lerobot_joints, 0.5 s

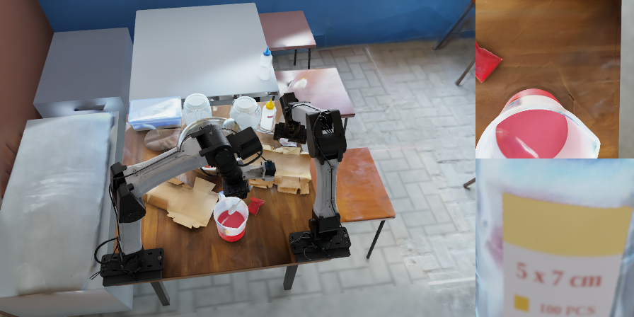R joints 4 120 82 -40 5 20, 430 -296 15, 21 -8 -98, -30 -95 2, 82. L joints -72 104 112 -85 13 16, 81 -56 249, -14 -29 -95, -99 1 14, 6. Camera -376 18 1111, 56 -7 -83, -12 -99 0
{"right_j1.pos": 3.9, "right_j2.pos": 119.8, "right_j3.pos": 81.6, "right_j4.pos": -40.1, "right_j5.pos": 5.5, "right_j6.pos": 20.3, "right_grip.pos": 87, "left_j1.pos": -71.7, "left_j2.pos": 103.8, "left_j3.pos": 112.4, "left_j4.pos": -85.0, "left_j5.pos": 12.7, "left_j6.pos": 15.9, "left_grip.pos": 7}

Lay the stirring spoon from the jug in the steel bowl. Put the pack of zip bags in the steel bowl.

{"right_j1.pos": 4.4, "right_j2.pos": 119.5, "right_j3.pos": 79.0, "right_j4.pos": -30.9, "right_j5.pos": 9.2, "right_j6.pos": 21.0, "right_grip.pos": 88, "left_j1.pos": -71.7, "left_j2.pos": 103.8, "left_j3.pos": 112.4, "left_j4.pos": -85.0, "left_j5.pos": 12.7, "left_j6.pos": 15.9, "left_grip.pos": 1}
